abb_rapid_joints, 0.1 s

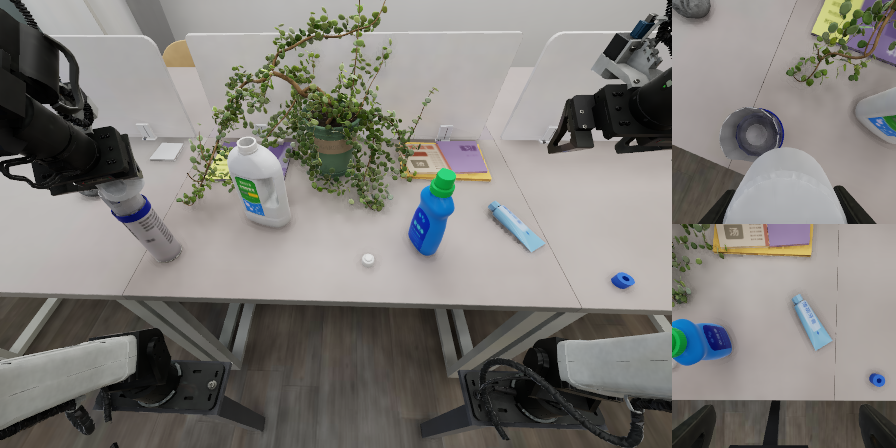R joints -12 77 99 -85 -5 -11, 273 -353 307, 47 -1 -89, 0 -100 1, 94. L joints 11 64 75 -70 -7 -11, 251 377 255, 49 21 -85, 40 -92 0, 61. Camera -86 2 548, 64 3 -77, 3 -100 -1
T_ROB_R: MoveAbsJ [-12.2,76.9,99.2,-84.8,-5.2,-11.2], vmax, fine, tool0;
T_ROB_R: g_MoveTo 94.0;
T_ROB_L: MoveAbsJ [10.7,63.7,75.3,-69.9,-6.8,-11.0], vmax, fine, tool0;
T_ROB_L: g_MoveTo 61.4;

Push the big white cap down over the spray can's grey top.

T_ROB_L: MoveAbsJ [13.2,65.1,76.0,-68.7,-4.6,-7.6], vmax, fine, tool0;
T_ROB_L: g_MoveTo 54.9;
